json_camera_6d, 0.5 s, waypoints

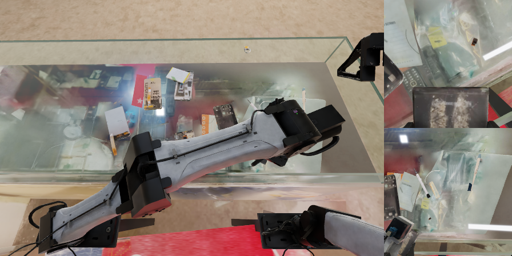R 327 -105 324, 1 -3 100, 100 1 -1, 95. L 202 56 514, 16 18 97, 87 45 -22, 60. Camera 559, -2 -45 -89
{"right": {"position": [0.327, -0.105, 0.324], "rotation": [0.009, -0.999, -0.035, 1.000, 0.009, -0.013], "gripper": 0.095}, "left": {"position": [0.202, 0.056, 0.514], "rotation": [0.475, -0.876, 0.081, 0.865, 0.448, -0.223], "gripper": 0.060}}

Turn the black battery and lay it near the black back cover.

{"right": {"position": [0.327, -0.105, 0.324], "rotation": [0.009, -0.999, -0.035, 1.000, 0.009, -0.013], "gripper": 0.095}, "left": {"position": [0.204, 0.056, 0.516], "rotation": [0.471, -0.879, 0.077, 0.866, 0.444, -0.231], "gripper": 0.058}}
